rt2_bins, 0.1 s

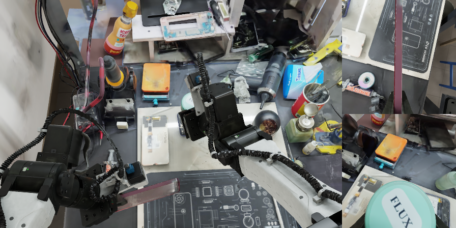R 435 -60 117, 69 26 -67, 36 -93 1, 62. L 219 114 139, 5 -52 -85, -96 -25 10, 8. Camera 61 17 811, 47 -2 -88, -5 -100 0

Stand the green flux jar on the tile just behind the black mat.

0 119 123 124 129 128 126 197 128 128 128 128 128 128 255
